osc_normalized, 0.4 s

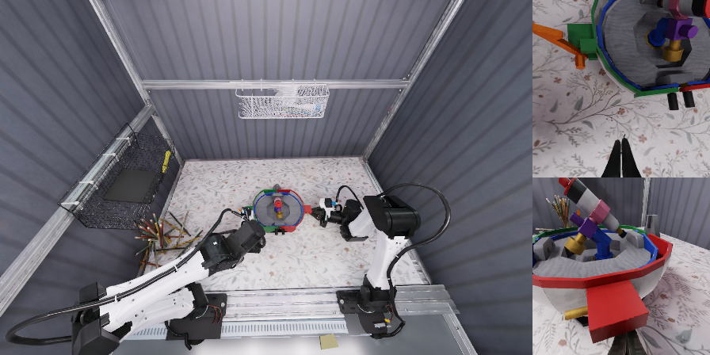R 345 -142 57, 32 94 -6, 95 -32 -1, 0. L 199 105 139, 56 -25 -79, -14 -97 20, 0. Camera -59 56 792, 64 -1 -77, -2 -100 -1

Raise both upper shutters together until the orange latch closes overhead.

[0.000, 0.000, 0.000, 0.000, 0.000, 0.000, 1.00, 0.137, 0.223, -0.021, -0.339, -0.090, -0.136, 1.00]
